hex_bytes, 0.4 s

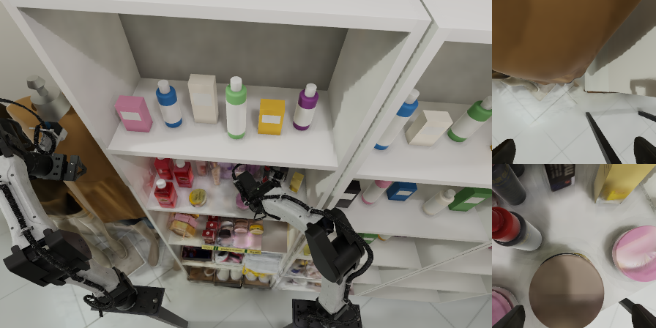R 108 881 442, 30 85 44, 86 -4 -51, 84. L -493 653 426, 6 88 47, 100 -2 -9, 94. Camera 1315, 2 82 57, 100 -2 0

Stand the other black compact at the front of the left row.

82E80289F7F481980B196800800800800800800000
